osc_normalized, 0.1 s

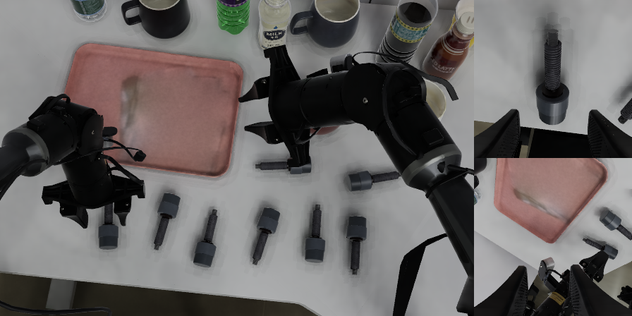R 337 -10 251, 18 59 -78, -84 -32 -44, 30. L 219 205 61, -30 -5 -95, 19 -98 -1, 52. Camera 21 -26 950, 34 4 -94, 12 -99 0

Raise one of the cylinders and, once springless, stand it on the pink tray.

[0.000, 0.000, 0.000, 0.000, 0.000, 0.000, 0.42, -0.012, -0.004, -0.057, -0.007, 0.044, 0.000, -0.04]
